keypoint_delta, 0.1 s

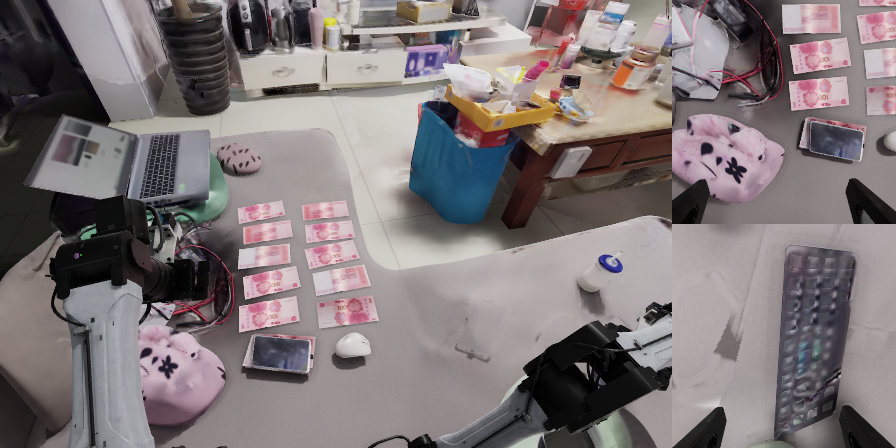R 577 742 312, 12 95 30, 77 10 -63, 76. L -292 532 360, -3 89 45, 100 -1 9, 95. Camera 831, -2 72 70, 100 2 0

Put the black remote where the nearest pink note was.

R513500495511496512511496498 L500500500
